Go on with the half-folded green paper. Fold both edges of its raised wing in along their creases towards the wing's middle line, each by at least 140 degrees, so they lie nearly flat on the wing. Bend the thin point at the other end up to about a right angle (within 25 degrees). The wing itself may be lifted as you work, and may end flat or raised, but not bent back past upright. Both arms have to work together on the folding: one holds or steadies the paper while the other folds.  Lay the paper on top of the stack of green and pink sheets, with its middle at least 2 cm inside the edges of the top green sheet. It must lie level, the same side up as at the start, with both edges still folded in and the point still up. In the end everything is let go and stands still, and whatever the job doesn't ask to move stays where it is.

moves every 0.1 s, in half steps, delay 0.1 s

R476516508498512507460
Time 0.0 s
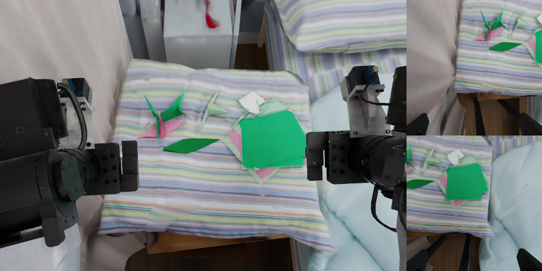C564 R555621310499588548600499504095 L463622305499589547600499505095

R452534515495524514460
R453534514495526514467
R453534517495534516487
R452534523496542518493
R458532521496536515500
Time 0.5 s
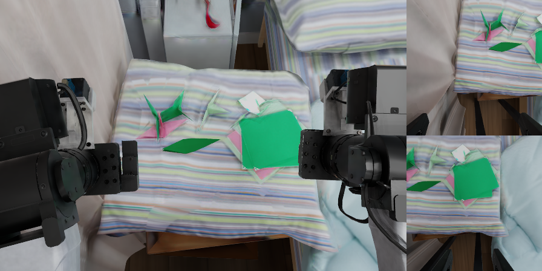C564 R546627312497589545600506495044 L463622305499589547600499505095

R452540523495540516500
R452542525494546519500
R457534522496538515500
R453538524495540516500
R450540527495544516500
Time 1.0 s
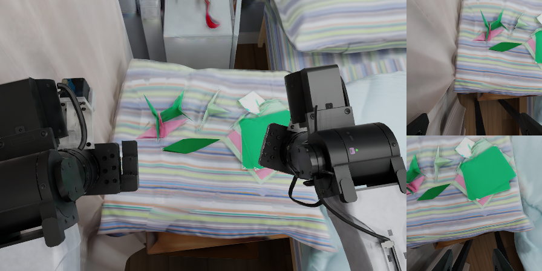C564 R535634315496591541596515476043 L463622305499589547600499505095

R458536521495536514500
R454542521495540516500
R449544522493544518500
R455536520495536514500
R449542522493538515500
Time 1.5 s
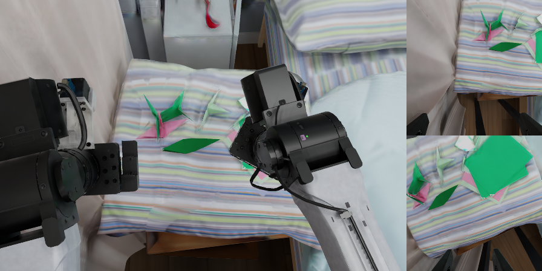C564 R524642319495593537587523456043 L463622305499589547600499505095

R449544522495542516500
R456536517495536514500
R451542518493538515500
R448546521492542516500
R456540517495534514500
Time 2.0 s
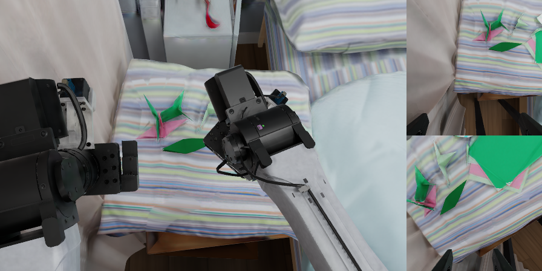C564 R514649322493594535574528439043 L463622305499589547600499505095

R450544519493536515500
R447544522493540518500
R453538517493534515500
R448544521492536516500
R443544524493538518500
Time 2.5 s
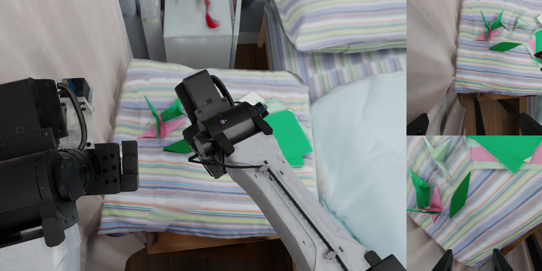C564 R504659326491594532555531423043 L463622305499589547600499505095

R450536519495532516500
R450540524493532518500
R456534525496532518500
R457536526496532518500
R466526518497522512500
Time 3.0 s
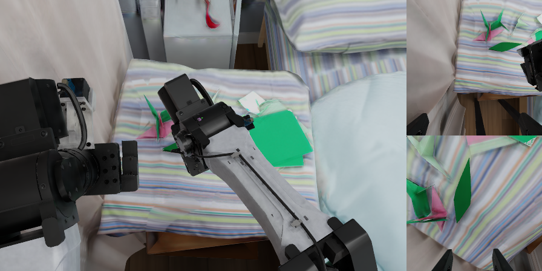C564 R496667330489595530538532413043 L463622305499589547600499505095

R472522516497520512500
R478520514497518510500
R481522514497516510500
R483524510496514508500
R484522509495512506500
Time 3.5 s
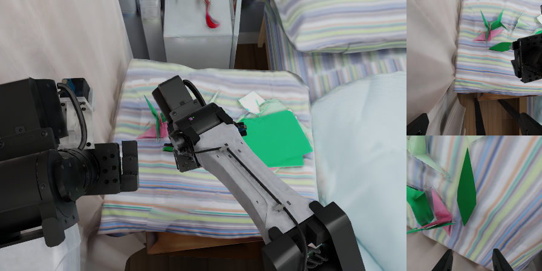C564 R492672333486594530525533409043 L463622305499589547600499505095

R486522505494510505500
R488524504495510504500
R489522505495508504500
R491518504495508504500
R493516500494504502500
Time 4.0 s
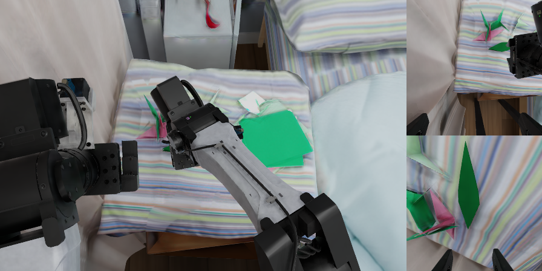C564 R490675335484594531518533407043 L463622305499589547600499505095

R495514496
R498510497
R498508497
R498508497
R499508496
R499506496
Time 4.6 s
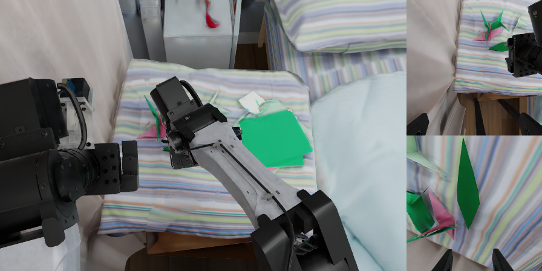C564 R490676335484594530517532407043 L463622305499589547600499505095

R498502497
hold
hold
hold
hold
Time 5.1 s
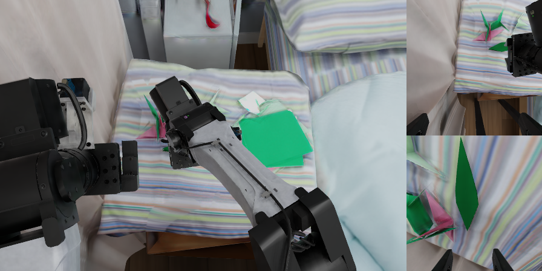C564 R490676335484594529516531406043 L463622305499589547600499505095

hold
hold
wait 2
R495510511490500493500
R491520521478498487500
R487528529469496481500
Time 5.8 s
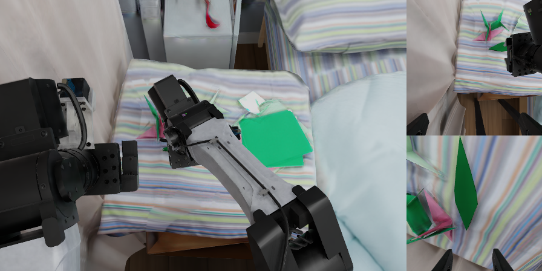C564 R489676336485595527517529406043 L463622305499589547600499505095

R496538518461494477500
R507538502460492475500
R515536489461492477500
R520530480465494479500
R522526476474496484500
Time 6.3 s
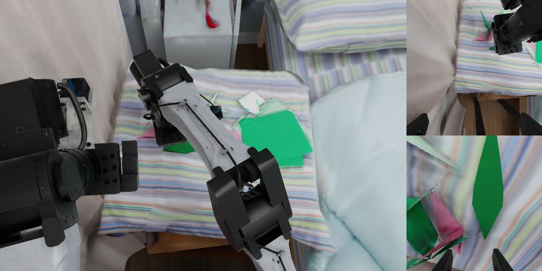C564 R483683345494599511521512403043 L463622305499589547600499505095

R524522475482496489500
R523522478486496491500
R519524486491498494500
R516528488492498496500
R515530489492498496500
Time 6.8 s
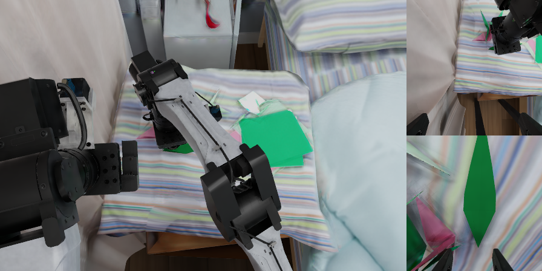C564 R484685344498600504522504403043 L463622305499589547600499505095

R514526492495498496500
R514520495495498496500
R512518493495498496500
R512514493495498496500
R512514493495498496500
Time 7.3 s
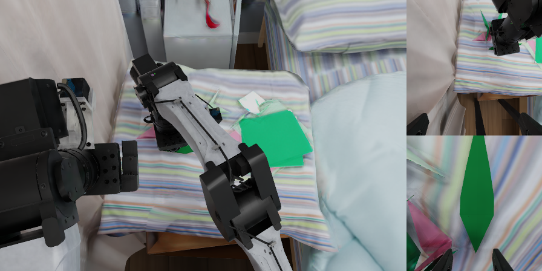C564 R484687343499600503523503403043 L463622305499589547600499505095

R514514495495498496500
R511514495495498496500
R510514493
R508508494
R506504498
hold
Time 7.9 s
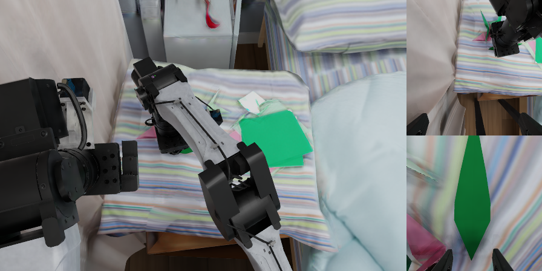C564 R485689342500600500524500403043 L463622305499589547600499505095

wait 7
R500496503
R500496503
R500496503
hold
hold
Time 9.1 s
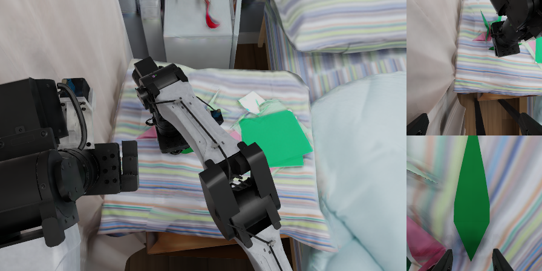C564 R485689342500600500524500403043 L463622305499589547600499505095

hold
R501506502
R501514502
R501520502
R501526502501502502500
R503524500
R501524502
R500518503
R498522501
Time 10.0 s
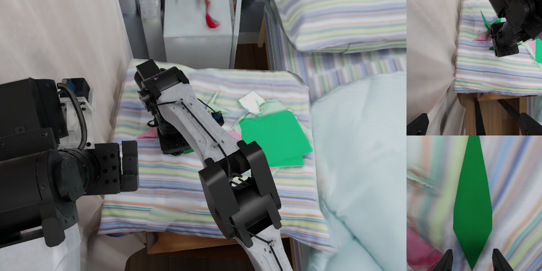C564 R485692343500600501523501403043 L463622305499589547600499505095

R499526498
R499520498
R500516497
R500514497
R499512496
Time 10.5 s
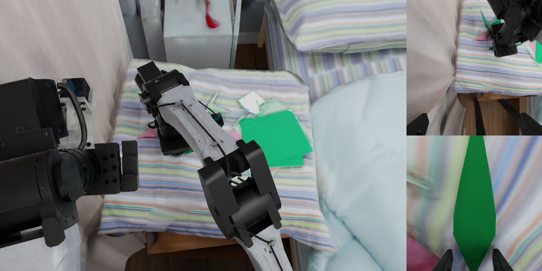C564 R485693343500600501523501403043 L463622305499589547600499505095

R499512496
R500510497
R500508497
R499504498
hold
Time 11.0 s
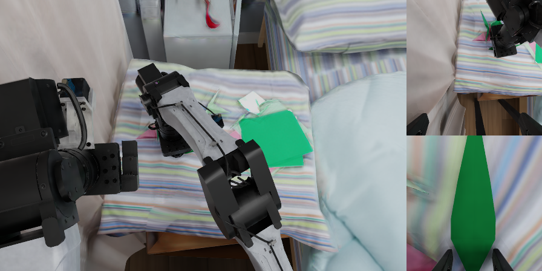C564 R486695343500600501523501403043 L463622305499589547600499505095

hold
R499502498500500500495
R499502498500500500495
R498502501500500500494
R498502501500500500494
R498502501500500500494
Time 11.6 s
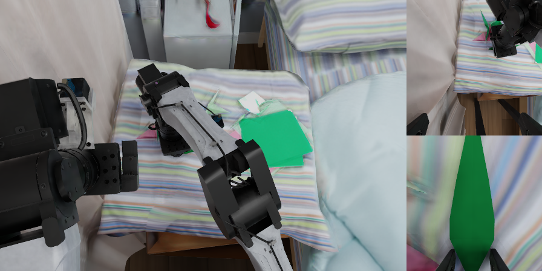C564 R486695343500600500523501403036 L463622305499589547600499505095

R498502501500500500494
R498502501500500500494
R500502500502500499494
R498502501502500499494
R500502500502500499495
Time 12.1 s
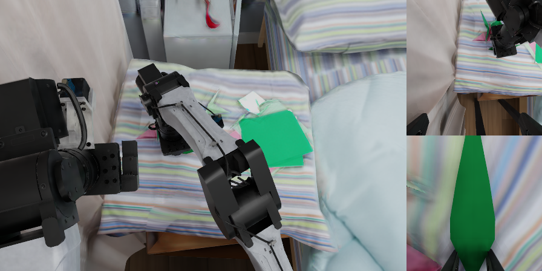C564 R485695343500600500523501403030 L463622305499589547600499505095

R501502502500500500507
hold
hold
hold
hold
R496498498 L504522502506510498460
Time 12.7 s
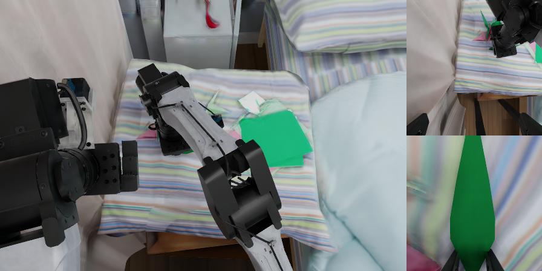C564 R486695343499600501523501403030 L463622305499589547600499505095

R492492496501500502500 L505544504511520495460
R491488494 L508560504517530493460
R491484494501500504500 L511552512524536492468
R489480491 L515546521530540493478
R486476488499500506500 L518542524531542492493
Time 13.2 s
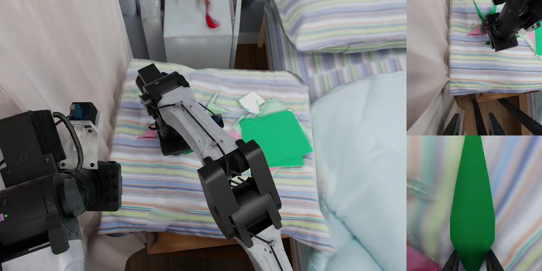C564 R486695343499600501523501403030 L463636303509587549600493493025

R486474481499498506500 L518544524531544492500
R488470474499494506500 L518544524532544494500
R493470463499488506500 L519544523532544494500
R497468455498480504500 L521542522532544494500
R500468453500476503500 L520540520534544492500
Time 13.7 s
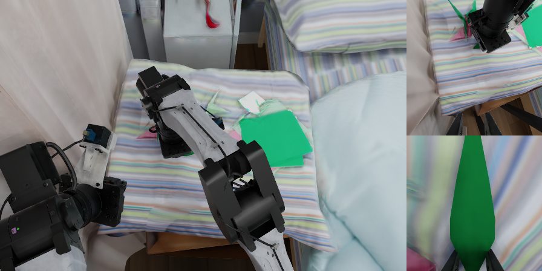C564 R486695340499600501525501403030 L465648304524581554596489474024

R501466454501472502500 L520542520534544492500
R503466453501470502500 L520548517531544492500
R505468452501468502500 L520550517530544490500
R507468452504466502500 L522550516530544490500
R509468454504464502500 L522548516532544489500
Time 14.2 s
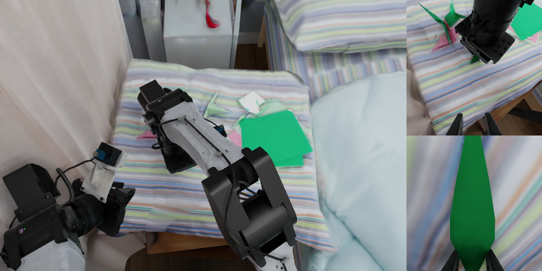C564 R488695331500600499538499408030 L467661306540572557587489452024

R509468454506464501500 L523548515532542489500
R507470458506464501500 L522548513532542489500
R503474470506472501500 L523546511532540489500
R499476486507480502500 L523540511530536490500
R496478498507486502500 L520528507527530490500
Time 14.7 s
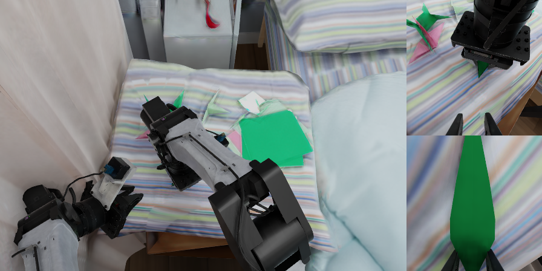C564 R491695322501600499553498416030 L469674308557563553573492432024

R496480498504490502500 L519520506523526491500
R496482498504492502500 L518514504520522490500
R496484498504494502500 L518512501516518488500
R496484498504494502500 L516508501515514489500
R494486499 L514504502512512489500
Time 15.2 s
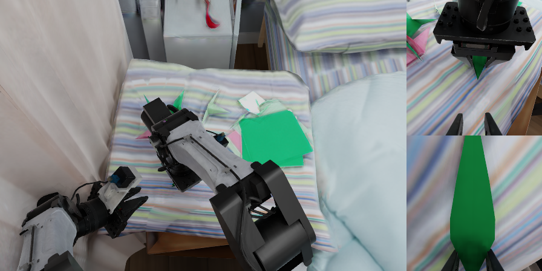C564 R491695322500600500556500417030 L470681309565557551562498422024

R494486499 L513504501511512487500
R494486499 L513500501509510489500
R496492498 L510492500507506490500
R496496498 L508484501506502491500
R494496499 L507484502505502489500
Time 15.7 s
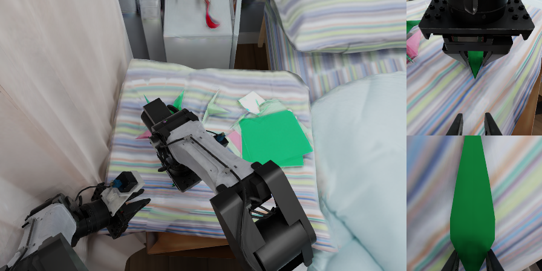C564 R491695322500600500556501417030 L471684309568554549558501418024

R494496499 L507484502503500490500
R496496498 L507484500503500490500
R496496498 L506488498500500490500
R494496499 L506492498499500491500
R494496499 L505496496498500494500
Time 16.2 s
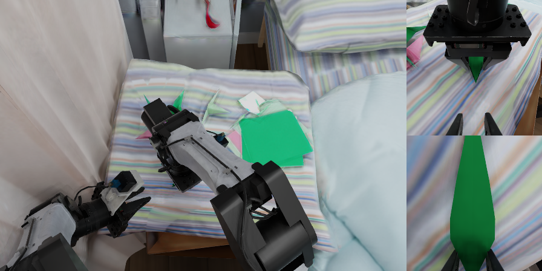C564 R491695322500600501557501418030 L472682310570552550558501418024

R496496498 L505500496
R496496498 L502502496
R496496498 L500504497
R496496498 L500504497
R496496498
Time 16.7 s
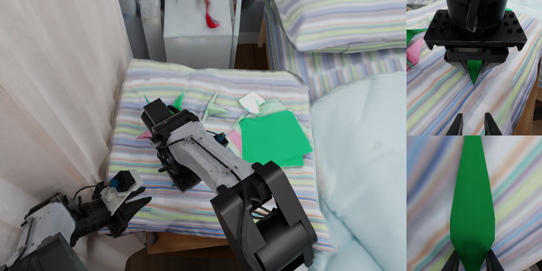C564 R491695322500600501557501418030 L472681309571550549558499418024

R496496498
R496496498
R494496499500498500516
R496496498500498500516
R498496494499498498510
R502498489
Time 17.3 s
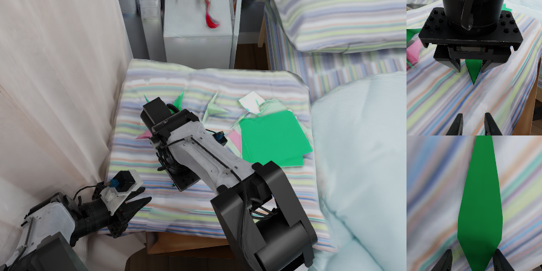C564 R490695324498600503557503418044 L472681309571550549558499418024

R502498489
R502498489
R503490488
R505482489
R506474491
R507466492
R513464508494498512500 L510508507
R518462521489498525500 L519514513
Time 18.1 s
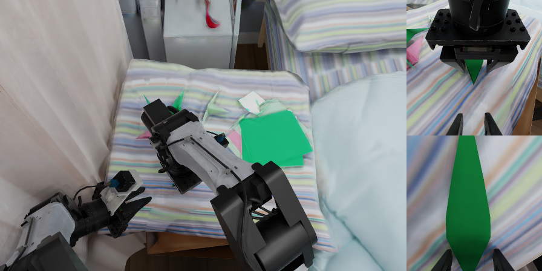C564 R492694321500600499557499418044 L472682309571550550558499418024

R524462530483498537500 L525520521
R529462536479498543500 L529520526
R509466523483494535500 L516512525
R501476512482492533500 L513512525
R500486503480492530500 L510512525
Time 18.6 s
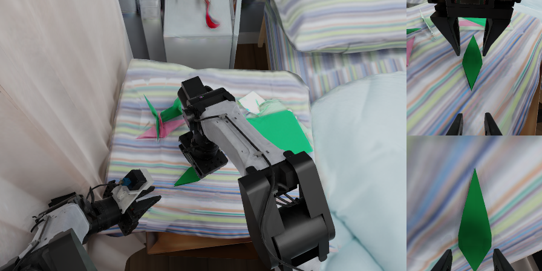C564 R499691328483598490555501416044 L477685311571550549557499418024

R504488505480492530500 L515516521
R506486508485496523500 L510514517
R501484504492496516500 L507514517
R493482500495496511500 L509514516
R487482499497496510500 L513516515
